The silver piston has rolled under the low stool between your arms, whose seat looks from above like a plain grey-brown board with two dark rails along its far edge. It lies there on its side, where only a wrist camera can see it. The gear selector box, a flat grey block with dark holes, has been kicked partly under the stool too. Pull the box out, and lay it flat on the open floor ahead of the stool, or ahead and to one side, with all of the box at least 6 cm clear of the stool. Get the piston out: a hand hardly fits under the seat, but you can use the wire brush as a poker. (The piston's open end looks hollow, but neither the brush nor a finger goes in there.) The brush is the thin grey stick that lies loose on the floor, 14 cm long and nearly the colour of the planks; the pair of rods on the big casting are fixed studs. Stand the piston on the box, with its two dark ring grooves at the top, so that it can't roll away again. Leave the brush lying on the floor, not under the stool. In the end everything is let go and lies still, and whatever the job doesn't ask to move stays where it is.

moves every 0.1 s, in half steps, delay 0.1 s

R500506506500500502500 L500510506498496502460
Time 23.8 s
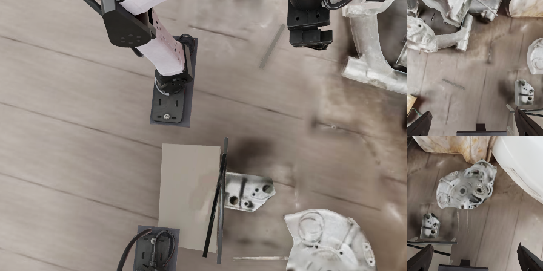C579 R536666199548587498494501400092 L549668333546588494492498400092

R501512512500500504500 L501518512496492506460
R500532528501500512500 L503544524493482512479
R501548546501500516500 L506562538489474519500
R501558554499502520500 L508570542489470521500
R503560554499504520500 L510566539487468519500
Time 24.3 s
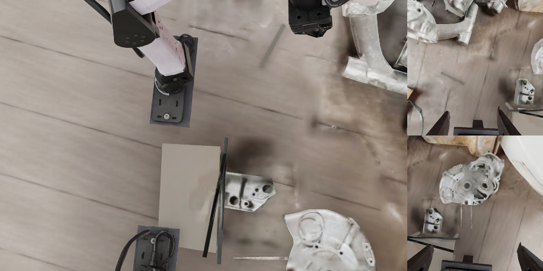C579 R536673207540591501498502400092 L549677338537593496503494400051

R505554546497506518500 L508556532489472515500
R507558546497508520500 L506554532489472513500
R507562550497508520500 L506554534489472515500
R507560548499506518500 L506554532489472515500
R507560550499506520500 L508556532489472515500
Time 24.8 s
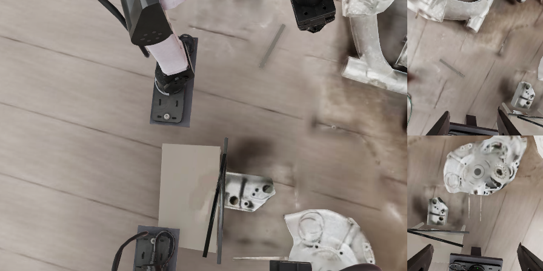C579 R536683217528596500499501400092 L549687345528596496521490403051

R507560554499506520500 L508556532489470515500
R507560554497506520500 L508552532489472515500
R505562554497506520500 L506554532489472517500
R505564556497506520500 L506556534489470517500
R505560554499504518500 L506554532489472515500
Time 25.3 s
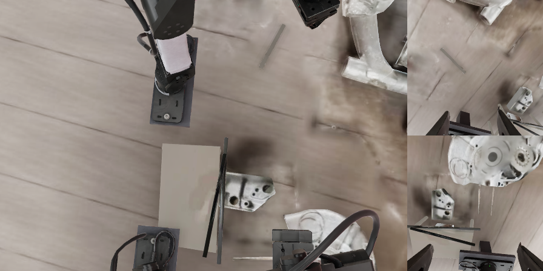C579 R536695229513599500500500400092 L550698351517598494539488409051

R503562556499504520500 L506556532489470515500
R501562558499504520500 L506556532489470517500
R502562560501502520500 L506556530489472515500
R500564562501502522500 L508556530491470515500
R500564566503502524500 L508554532491470515500
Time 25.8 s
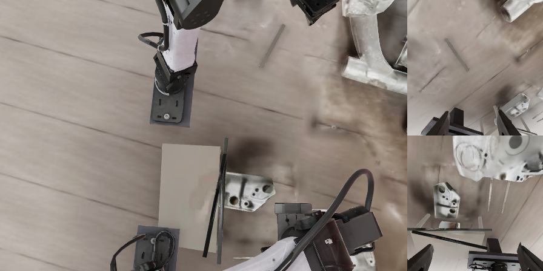C579 R537708239499600497500497400092 L551710358505599490556488418051

R502560566503502522500 L508552532491470515500
R506554570505504518500 L510552535491470515500
R512550573507502516500 L516548539493470512500
R512546573507502516500 L520542539492470508500
R510552574507502518500 L518546539493470510500
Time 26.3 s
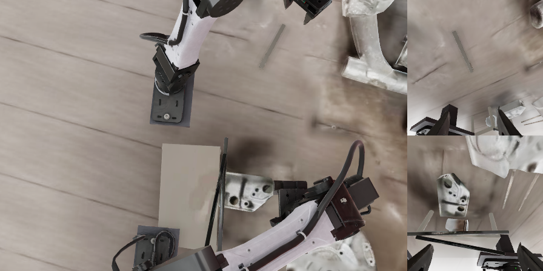C579 R536721250482598495501496400092 L550722363493598483571493430051

R508556574507502518500 L518548539493470510500
R508554570507502516500 L518548537493470510500
R506560562507500512500 L516558535493472510500
R505564554506498508500 L514566533493472510500
R503558544504498506500 L512564531494474508500
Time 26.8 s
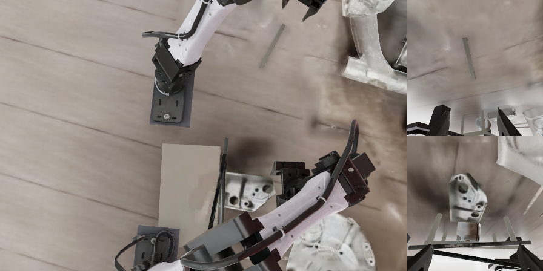C579 R537735262470595496503497400092 L551735370485596475584499445051

R502556532504496502500 L511564523496480504500
R501552524504496498500 L511558515498486500500
R497550514 L509554510498490500500
R486546505500496504500 L502544504498492502500
R484542501 L496542498496494502500
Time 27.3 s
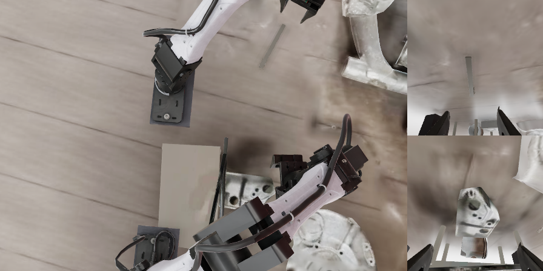C579 R538744266472596497505499400092 L553746374484595473588501452051

R486536503500494502500 L494538496496494502500
R488534505 L492536496
R488530503500494502500 L492532496
R488530501498494502500 L494530496
R490526501498494502500 L494524496
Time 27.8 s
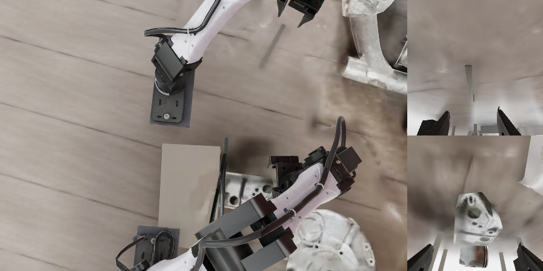C579 R537749266472596498505499400092 L552751374484595473588501453051

R490526503500494502500 L494526496
R490526503500494502500 L496526496
R488524501500494504500 L496524496
R490520503498494504500 L494520496
R490516503498494504500 L496514496
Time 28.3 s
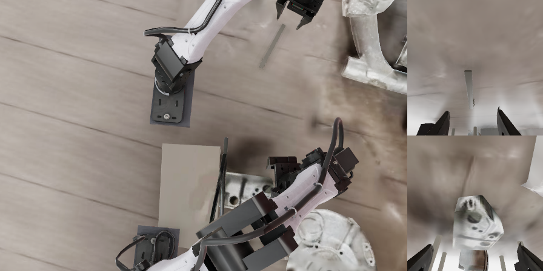C579 R537751266472596498505499400092 L552754373484595473588501453051

R492514502 L496512498
R494512504 L496512498
R494512504 L496512498
R494512504 L496512498
R494512502 L498512498
R494512502 L498512498
R494512502 L496510498
R494512502 L498508498
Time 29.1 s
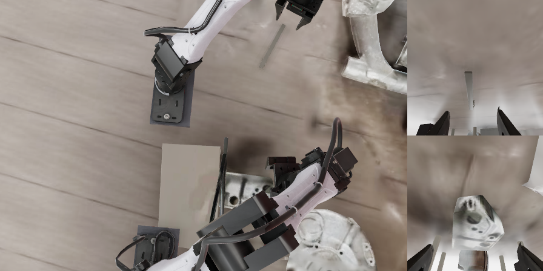C579 R537752266472596497506499400092 L552755373484595472588501453051

R494512502 L498508498
R494508502 L498508498
R496504502 L498508498
L498506498
L498506498
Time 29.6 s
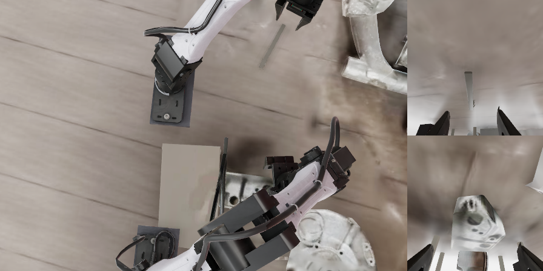C579 R536753266471596496508499400092 L552755373484595472588501453051

L498506498
L498506498
L498506498
L498506498
L498506498
L498506500
L498504500
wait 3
R502506502502496492500 L500506500
R502512502503490486500 L500510500
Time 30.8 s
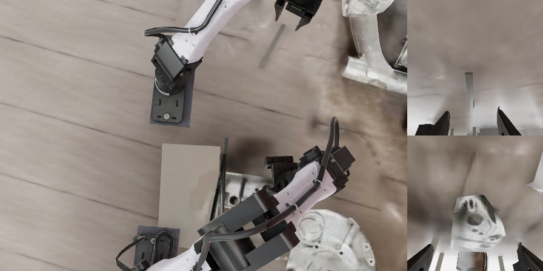C579 R536754266472596497508499400092 L551755373484595471589501454051

R500508500503490486500 L498510500
R504498500503488482500 L498510502
R512492503505486476500 L498510502
R512486505504486474500 L498512502
R512486503504486474500 L498512502
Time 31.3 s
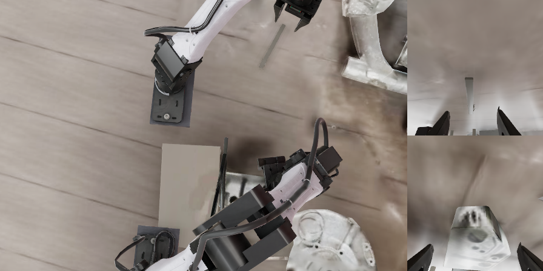C579 R535760267482598497516500401092 L551758373484594471589501454051

R512490501504486474500 L498512502
R512490501503488478500 L498512502
R510490501503490480500 L498512502
R512490503503490482500 L498512502
R512488501503492484500 L498510504
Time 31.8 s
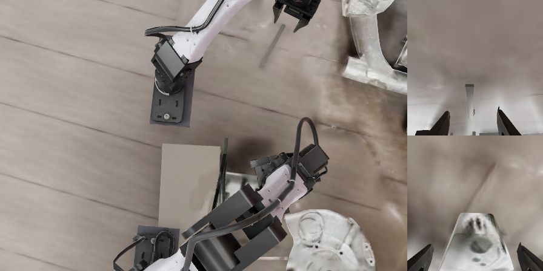C579 R535762267492600499524500403092 L551760374484594471589501455051

R514490501503494486500 L496510504
R514492503501496488500 L498512504
R514490503501498490500 L498512502
R512494505502500492500 L498512502
R510498501 L496512502500500500500
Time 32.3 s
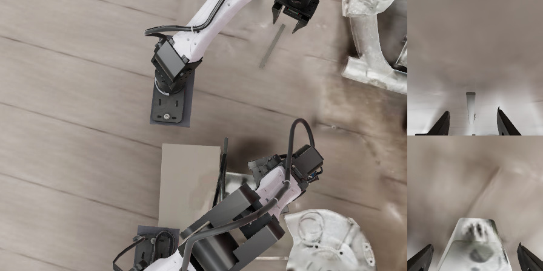C579 R535764267497600499527500404092 L551762374485594471589501455051

R508500502 L498510504
R506506500 L498510502
R506510498 L498512502
R504512496 L498510502
R502510496 L498512502
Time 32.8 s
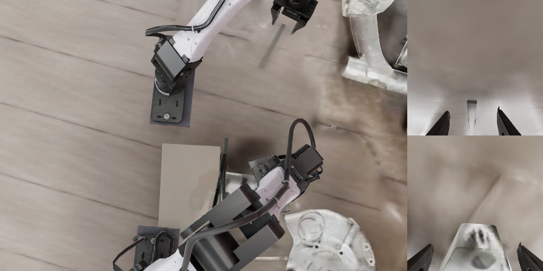C579 R536766268500600501527501404092 L551765375485594471590501456051

R502506496 L498514502
R502502496 L500516500
R504502496 L498518500
R504502496 L498512500
R504500498 L498512500
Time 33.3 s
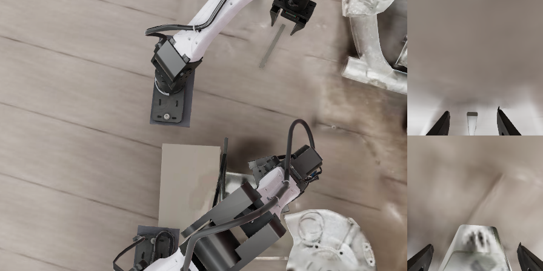C579 R536766268499600501527501404092 L550768375485594471590501456051

R504500496 L500514500
R504500496 L500514500
R504500496 L500520500
R500500500500500500500 L500500500500500500500
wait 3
L500500500
L500498500
R500500500500500500494 L500498500500500500494
R500500500500500500494 L500498500500500500494
R500500500500500500488 L500498500500500500488
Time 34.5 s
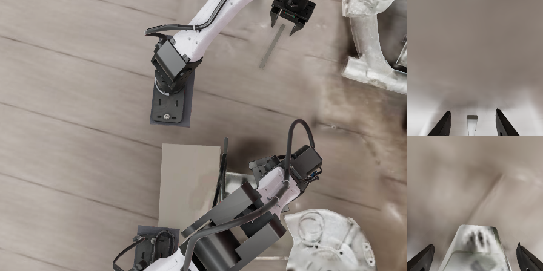C579 R536766268499600501527501404087 L550768375485594470590500456045

R500500500500500500488 L500498500500500500488
R500500500500500500488 L500498500500500500488
R500500500500500500488 L500498500500500500488
R500500500500500500488 L500498500500500500488
R500500502500500500488 L500498500500500500488
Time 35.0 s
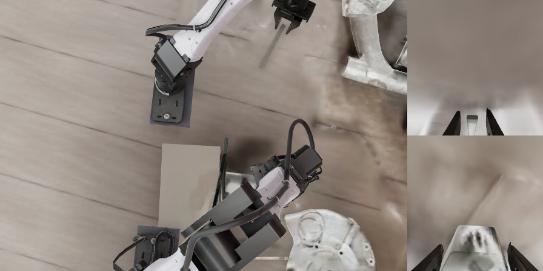C579 R536766268499600500527500404070 L550768375485594470590500456022

R500500500500500500494 L502498500500500500488
R500500500500500500494 L502498502500500500490
R500500502500500500494 L502498502502500500493
R500500502500500500504 L502498502502500498494
L502498502502500500495
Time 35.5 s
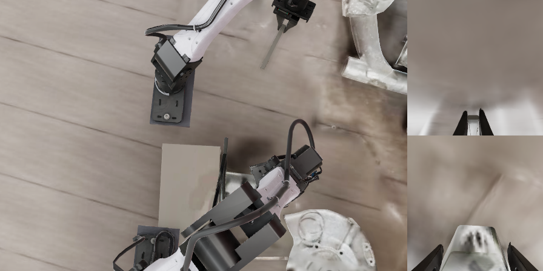C579 R536766268499600500527500404070 L550768375485594470590500457011

L500498500500500500495
L500498502500500500504
L502498502
hold
L502498502
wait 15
R508494504 L500488498502508500500
R518490507 L496476496502514500500
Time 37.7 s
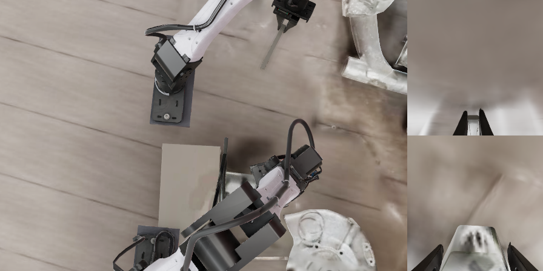C579 R536766268499600500527500404070 L550768375485594470590500457011

R541476514 L491450488502530498500
R563464520 L485426483502544498500
R582452523 L487408485504556494500
R592448527506500496500 L493404484506562492500
R599456520504502496500 L487414479506564494500
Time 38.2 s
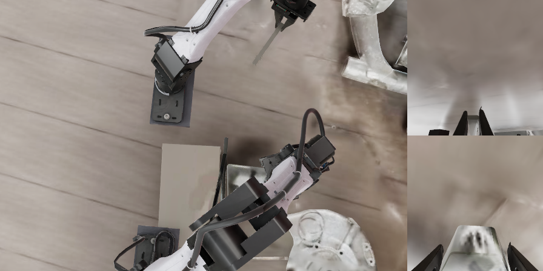C579 R545762273498600499528500404070 L547757372479594472579499439011

R601464516 L483424477506564496500
R599472514 L479432475504566498500
R599474514 L478438473504566498500
R595480510 L478444473504566498500
R591484509 L478448471504564498500
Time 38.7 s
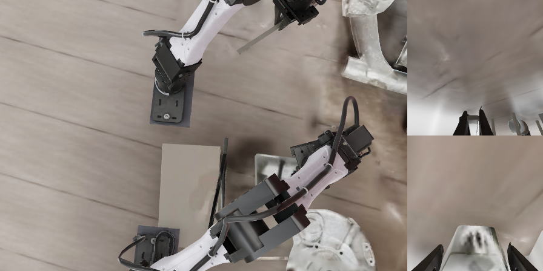C579 R562760279497600499528500404070 L543745366473594482552498414011

R568498500 L478452471504564498500
R550508495 L478456471502564498500
R527516486 L476458471502564500500
R519518485 L476462469502564500500
R519512485 L476464469502564500500
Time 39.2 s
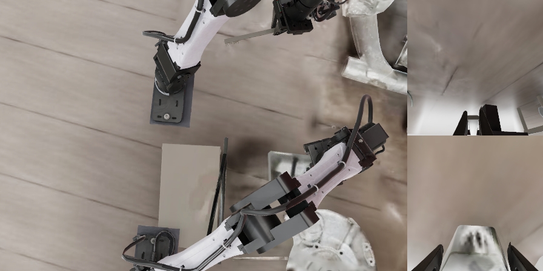C579 R568765281497600499528500404070 L540738360469595491521498402011

R513510481 L476466469502564500500
R507506478 L476466469502564500500
R507506478 L476468467502564500500
R507506478498502502523 L478470465502564500500
R507506478498502502523 L478472463502564500500
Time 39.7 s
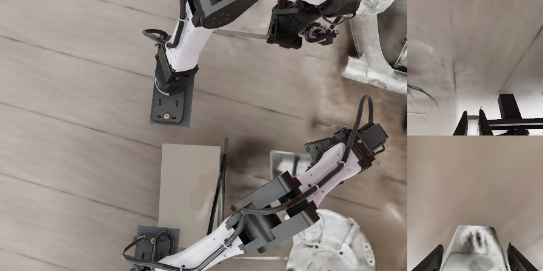C579 R569766281499600500528500404078 L535733352469595504481498402011

R507504478498502502514 L478474461502562500500
R509502477 L480474459502562500500
R511488479 L481476457504562500500
R511478479 L481478453504562502500
R515448483 L481482451502560502500
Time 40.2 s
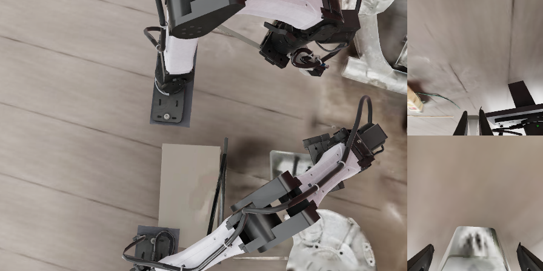C579 R569767281497600499528500404091 L532729342474595515445498416011

R521418487 L481484451502556502500
R527420490504502494500 L486488467502542502500
R527406490506504492500 L488490465502540500500
R521388485506506494500 L488492459504542500500
R527384488508506492500 L488492461504538500500
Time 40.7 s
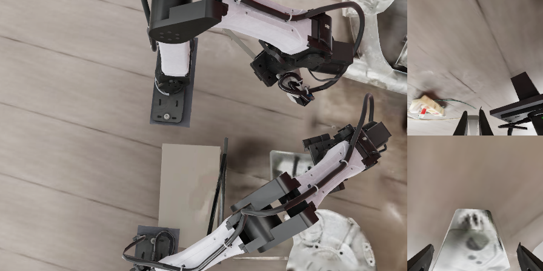C579 R566760279491599495528497404091 L530728333479595522424498436011

R513396477508512496500 L487492455502542500500
R486418459506518504500 L487494447502546500500
R458442440503522514500 L482494435502554500500
R442460431501526522500 L480494433502556498500
R461468450503520516500 L483494457502538498500
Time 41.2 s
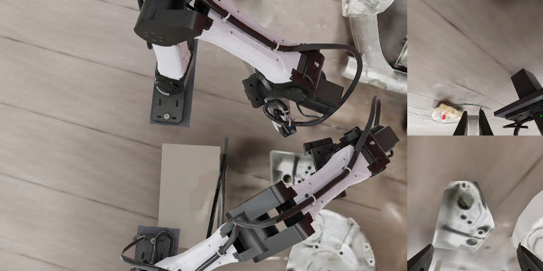C579 R562750274487599494524498403091 L528727321485595526409497458011

R459470454503522516500 L483494457502538498500
R451468451503522516500 L479494449502542498500
R463464458505520512500 L482496459502536498500
R468464460505520510500 L477496457502538498500
R466466460503520512500 L473496448502544498500
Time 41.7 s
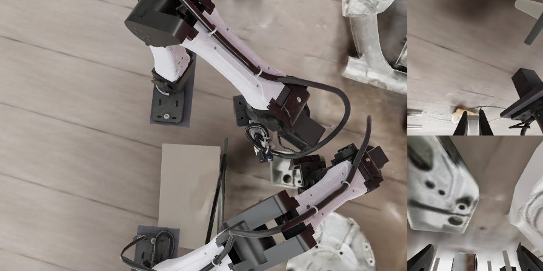C579 R551751265472596494514498401091 L524727310493595530401497484011

R468470464503518512500 L460494432502552498500
R478470469504516508500 L456494432500554498500
R491470481504512502500 L452494435500552498500
R497468486506510500500 L448494437500550498500
R501468490506510498500 L463494458500536498500
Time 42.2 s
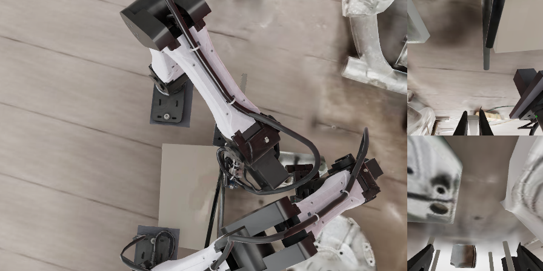C579 R546751261466594494509497400091 L514727295504595531402497520011

R501468490504508498500 L460494462500534498500
R501468490504508498500 L451494457500538498500
R503468490504508498500 L456494463500534498500
R503468490504508498500 L452494463500532498500
R503468490504508496500 L444494461500534498500
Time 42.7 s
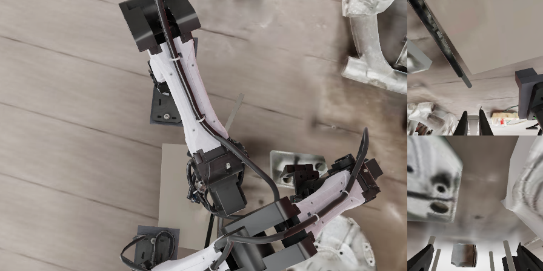C579 R546751261465594494509497400091 L506727288511595529409497542011

R505470490506508496500 L448494463500530498500
R505468490506508496500 L444494465500530498500
R503470490506508496500 L436494462498532498500
R505470490506508496500 L436494462498530498500
R505470490506508496500 L432494464498528498500
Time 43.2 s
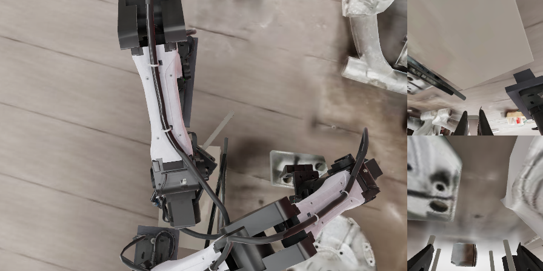C579 R546751261465594494509497400091 L492727281519595525424498565011

R508470492506508496500 L426496464500528500500
R508470492506508496500 L418496465500530500500
R508470492506508496500 L442496473500518500500
R508470492506508496500 L441496479498516500500
R508470492506508496500 L431496480498520500500
